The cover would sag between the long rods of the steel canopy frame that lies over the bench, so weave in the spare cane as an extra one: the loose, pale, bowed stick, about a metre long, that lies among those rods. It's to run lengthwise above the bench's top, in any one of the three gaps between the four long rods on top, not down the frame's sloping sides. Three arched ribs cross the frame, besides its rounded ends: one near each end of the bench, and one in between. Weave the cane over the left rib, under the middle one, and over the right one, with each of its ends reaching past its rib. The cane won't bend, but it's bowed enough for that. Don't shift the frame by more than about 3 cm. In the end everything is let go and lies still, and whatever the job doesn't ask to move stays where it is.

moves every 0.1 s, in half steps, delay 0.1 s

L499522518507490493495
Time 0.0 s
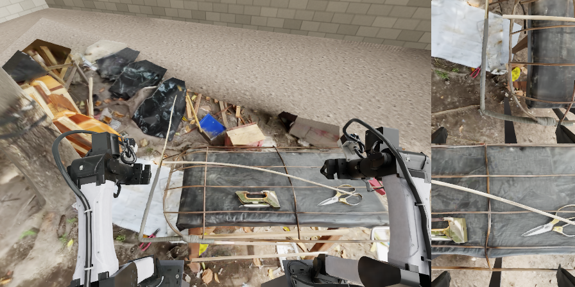C550 R604641337500589546600501498092 L426641333498589546600501503092

L500542536514482485495
L503564550519470472490
L508570553524464463493
L510576557526458453488
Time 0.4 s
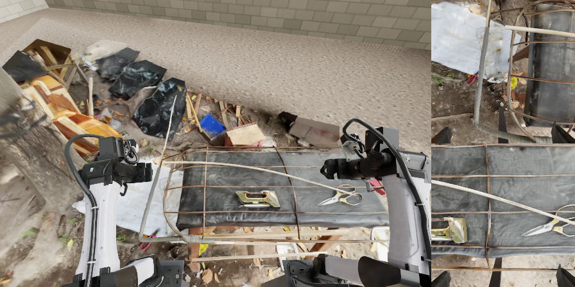C550 R604641337500589546600501498092 L425650341498585553599495511083

L511580561527456446491
L512586565527454438486
L514590565528454430490
L514590565527458424485
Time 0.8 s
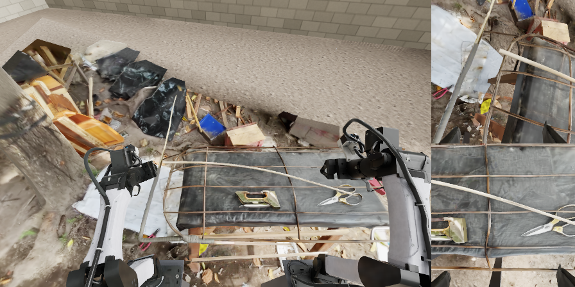C550 R604641337500589546600501498092 L426667356503570571589466530064

L516596564522460419489
L517600562517466414484
L519598560515470412489
L518590554513476412485
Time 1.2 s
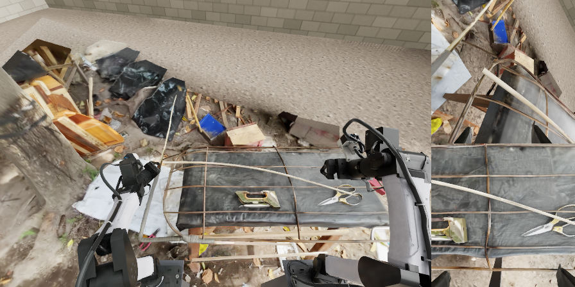C550 R604641337500589546600501498092 L426680368511555583568435534046

L517586550509482413489
L518576543507486417491
L517570540504490420500
L518560533503496426500
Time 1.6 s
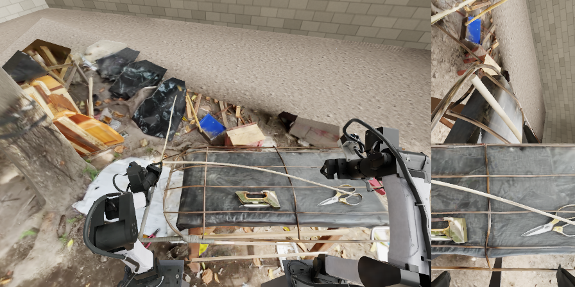C550 R604641337500589546600501498092 L428693379520538591535411530032

L518554529502498433500
L513542526500500443500
L511532528501502451500
L508514531503502463500
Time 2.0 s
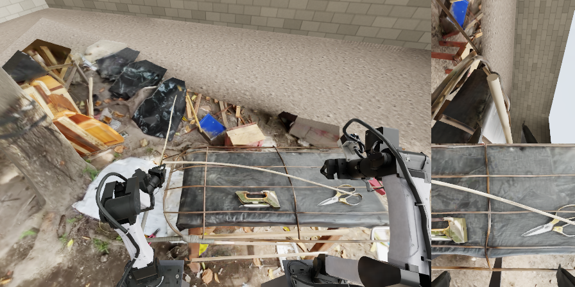C550 R604641337500589546600501498092 L430704383528528592503404528031

L506502531505504473500
L505494526505504483500
L504490524504504491500
L503488518505504495500
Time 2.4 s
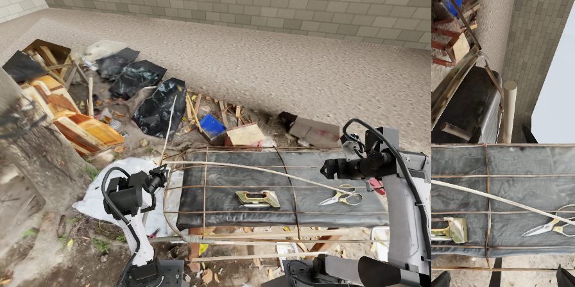C550 R604641337500589546600501498092 L431707385530525592493405529031

L501486518506504497500
L501488516506504499500
L503486516506504499500
L502486514506502499500
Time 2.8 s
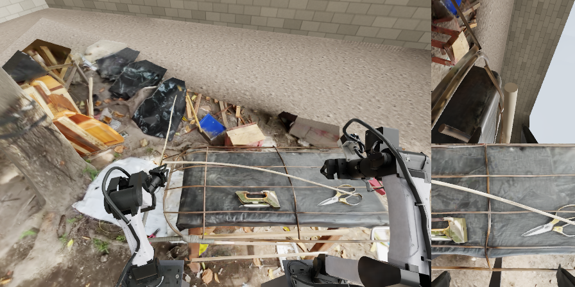C550 R604641337500589546600501498092 L431707385530525592491405529031

L502486514506502499500
L500488512
L499494506
L501496504
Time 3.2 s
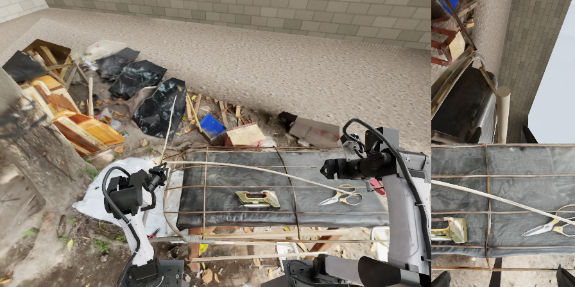C550 R604641337500589546600501498092 L431705387531523592491404527031

hold
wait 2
L503502508
L505504517
L509506527
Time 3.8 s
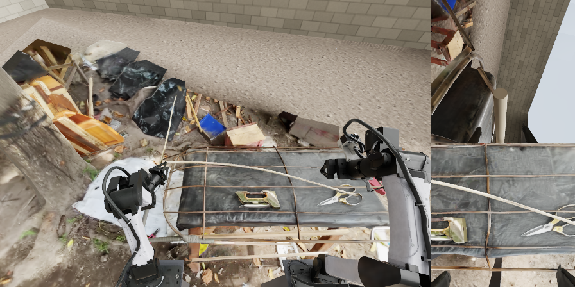C550 R604641337500589546600501498092 L431705388531522592491404526031

L514508532
L513510528498498500493
L509512525496498501493
L503510518496496501490
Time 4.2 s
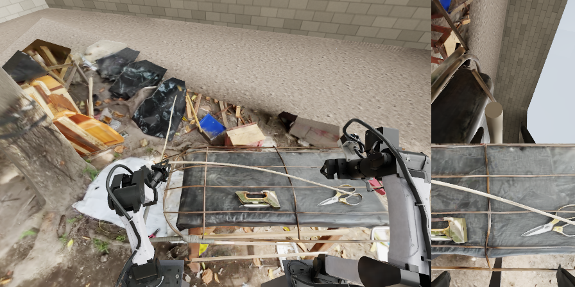C550 R604641337500589546600501498092 L433706393534521592492404526025

L500508512498496500493
L499508506498496500478
L499508504498496500481
L498504502498496500488
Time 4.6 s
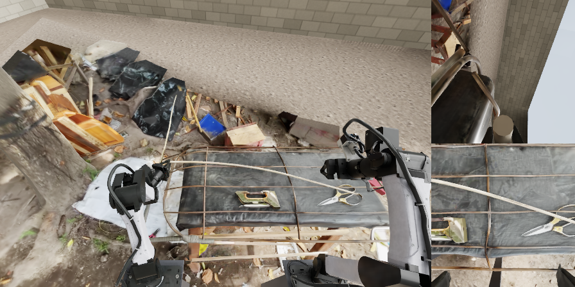C550 R604641337500589546600501498092 L433706394533522592492404526012

L499502504498496500488
L501500504498496500488
L500492502
L500484500
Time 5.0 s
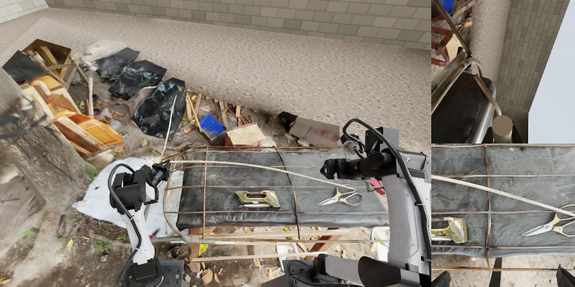C550 R604641337500589546600501498092 L433707394532523592492404526012

L497468496496498499490
L497448494
L495426495500498502490
L495418495502500502490
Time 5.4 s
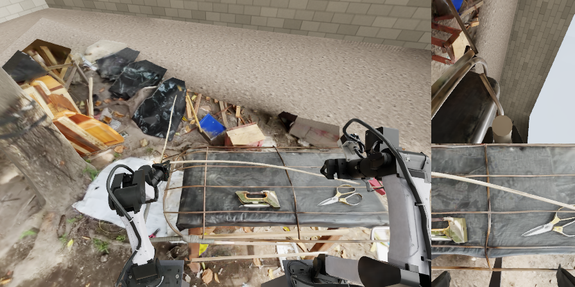C550 R604641337500589546600501498092 L433707394531528591490406533012

L495428495
L493438495504500501490
L495458495
L495462497506500501490
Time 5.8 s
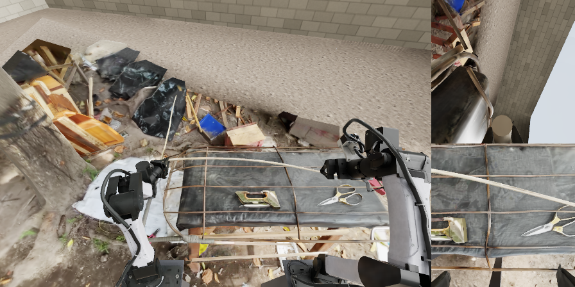C550 R604641337500589546600501498092 L433700393531530590490407535012

L496464499508500501490
L498466498508500501490
L498466498508500501490
L496466499506500501490
L498472498
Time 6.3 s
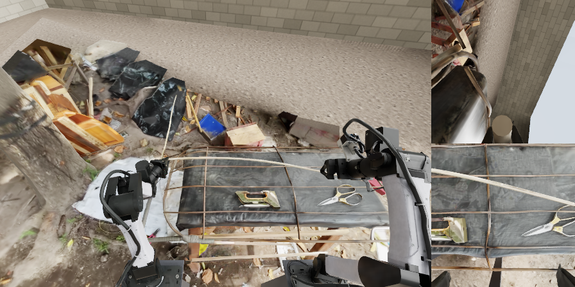C550 R604641337500589546600501498092 L433698393531529590490406534012

L497484496
L499500496
L499506496
L499508496
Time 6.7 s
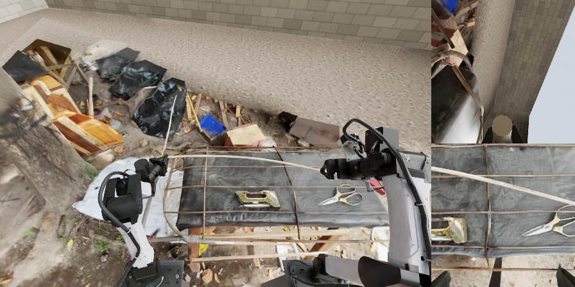C550 R604641337500589546600501498092 L433695394531527591491405531012

L499506496
L499506496
L499504496
L502504498
L502504498
L502504498
L502504498
L502504498
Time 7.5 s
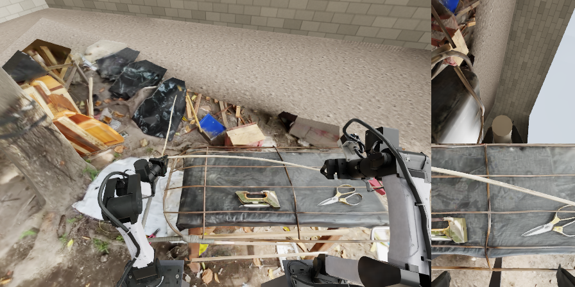C550 R604641337500589546600501498092 L433695393531528591491406532012

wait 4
L493500495496500501490
L488500492490500502490
L471488483487498504490
L456470482489498508490
L438452475490496512490
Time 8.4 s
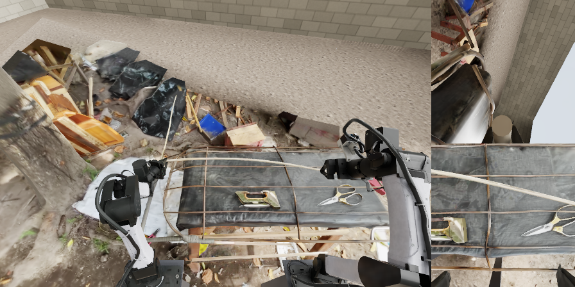C550 R604641337500589546600501498092 L430698390530537588489410542012

L428446472488498512490
L416432473488498514490
L406420474493498518490
L397414470491498520490
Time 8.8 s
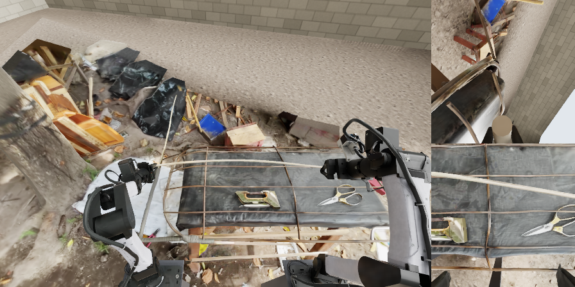C550 R604641337500589546600501498092 L418696380526553581487419557012

L392414465489500520490
L385414460487500521490
L381412459488500523490
L378414457486500525490
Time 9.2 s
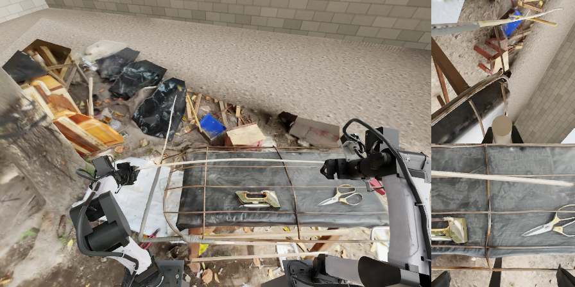C550 R604641337500589546600501498092 L400688370520567571485430570012

L374418458485500527490
L372432456482498526490
L369454452476496525490
L373472450471494521490
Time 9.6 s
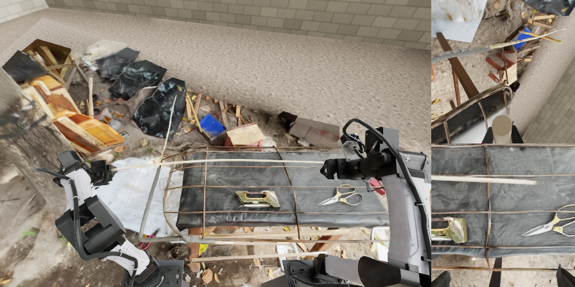C550 R604641337500589546600501498092 L382674359512577563486438577012

L377476451471494521490
L386480454473494521490
L392484452473494519490
L407494456475494517490
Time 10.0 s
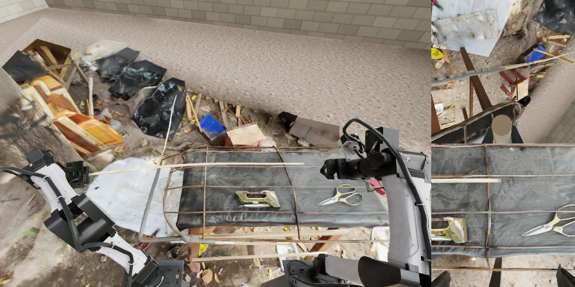C550 R604641337500589546600501498092 L363667348503587550484451586012

L416500460477494516490
L435508467480496514490
L450510472482496511490
L466512480487498508490
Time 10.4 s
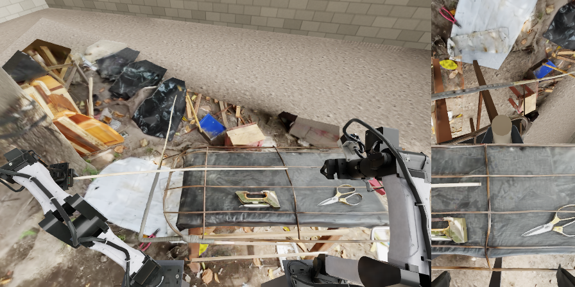C550 R604641337500589546600501498092 L353665342496591542483458589012

L477514486491500508490
L482514493493502505490
L487514494494502503490
L489514498494502503490
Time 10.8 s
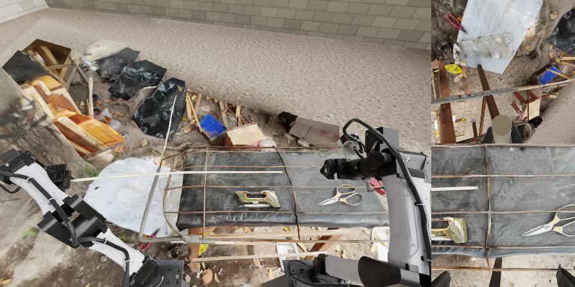C550 R604641337500589546600501498092 L351665341494592540483460590012

L491514497
L491514497
L491514497
L494514499
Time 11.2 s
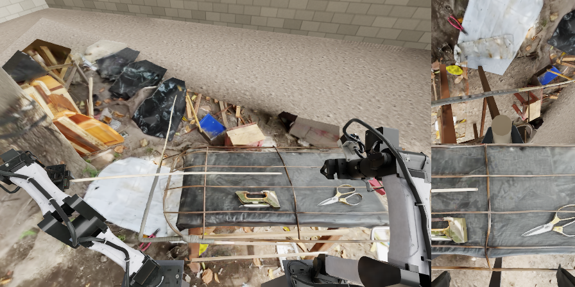C550 R604641337500589546600501498092 L351665341493592539484460590012

L494512499
L496512501
L496510501
L498508500
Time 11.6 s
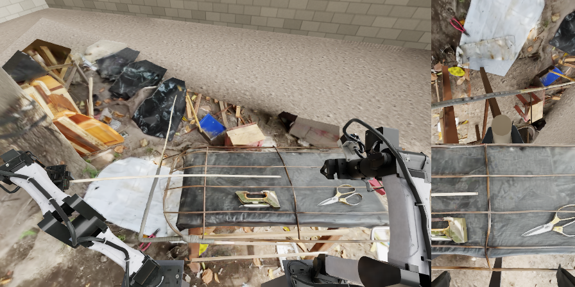C550 R604641337500589546600501498092 L350666340492592538485461591012

hold
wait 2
L504498501
L506498501
L516498501498498502490
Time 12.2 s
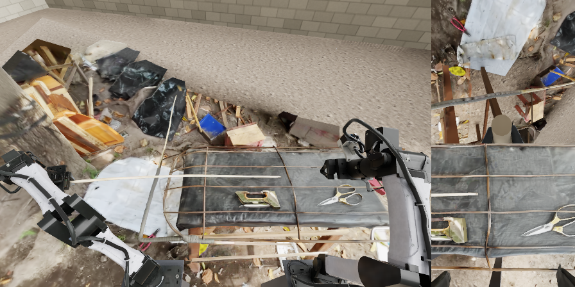C550 R604641337500589546600501498092 L350667341493592538485462591012

L527498501
L537492501496498503490
L544474506499498504490
L548468510499500506490
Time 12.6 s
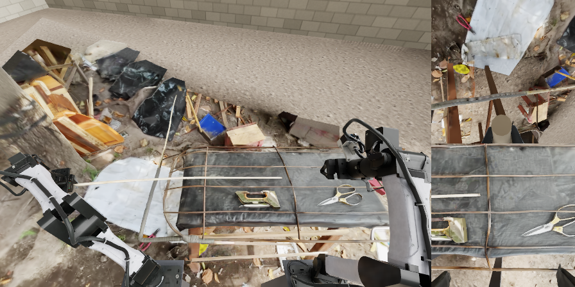C550 R604641337500589546600501498092 L352672340495594534483466592012

L550474509499498504490
L554484508494496503490
L559488510494496501490
L567490510492496501490
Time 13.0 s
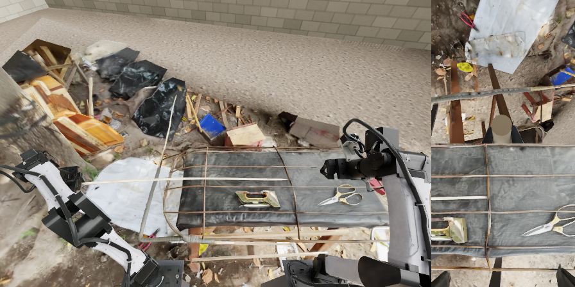C550 R604641337500589546600501498092 L359673341495595530484469594012

L573490511490494502490
L582490514488494502490
L588492515486494501490
L594496515484492499490
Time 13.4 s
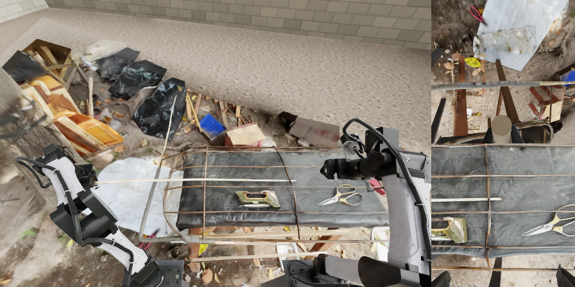C550 R604641337500589546600501498092 L370675344497597523484477596012

L600500514482492499490
L604502516482492499490
L608502515482492499490
L609504517484492501490
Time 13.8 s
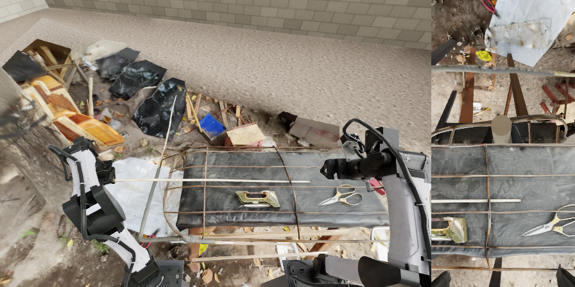C550 R604641337500589546600501498092 L389679349500600510485490598012

L609508519486492501490
L611514519486492499490
L609520519485492497490
L609528521483494495490
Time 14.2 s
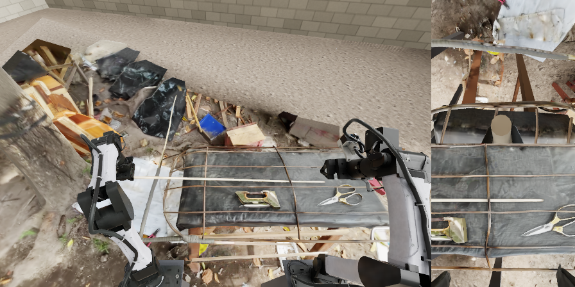C550 R604641337500589546600501498092 L407681354501600503485497599012

L610538523481494495490
L606538526483494495490
L603528530489494494490
L597520533493496495490
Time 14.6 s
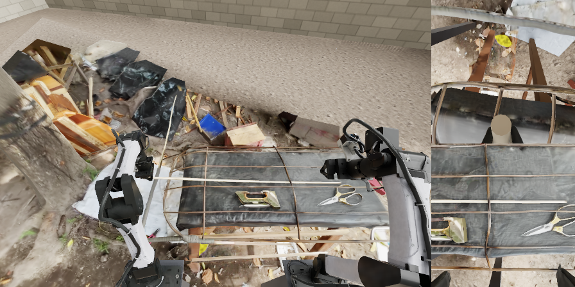C550 R604641337500589546600501498092 L423689357505600493486508599012

L599518533493496495490
L597520529493498495490
L594520528495498495490
L590516524495498495490
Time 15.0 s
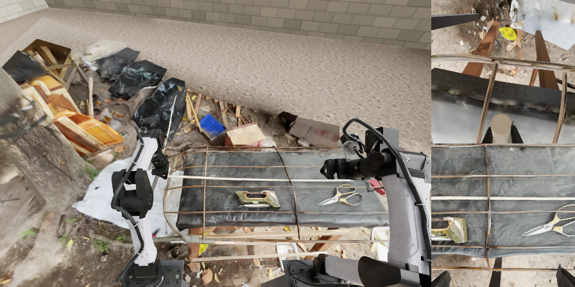C550 R604641337500589546600501498092 L438694362506599488488513598012

L585514521497498494490
L577512519497498494490
L570508516497498494490
L557504514499498494490
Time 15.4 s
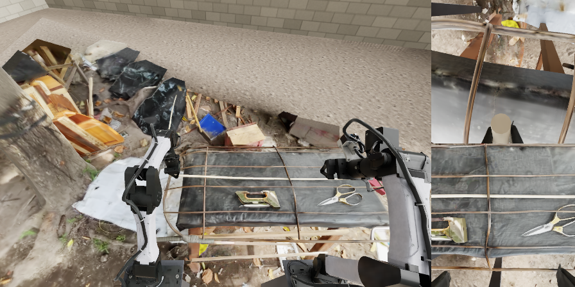C550 R604641337500589546600501498092 L450697365508599485489516598012

L551502511
L540498509
L534496508
L525496506
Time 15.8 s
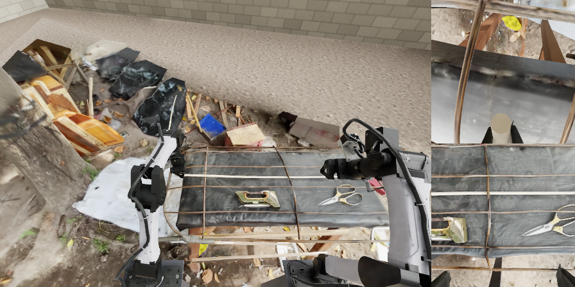C550 R604641337500589546600501498092 L455699366509598484488516598012

L521494504
L517494505
L517494503
L517494503
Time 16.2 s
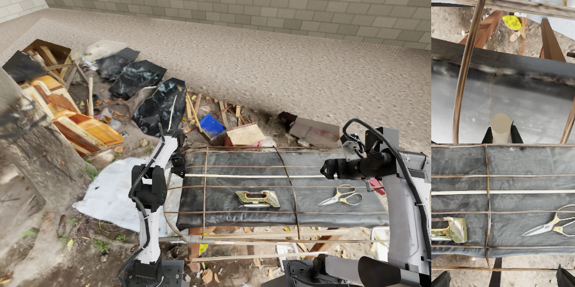C550 R604641337500589546600501498092 L456699366509598484488517598012

L517494503
L513494502
L506494501
L502496500
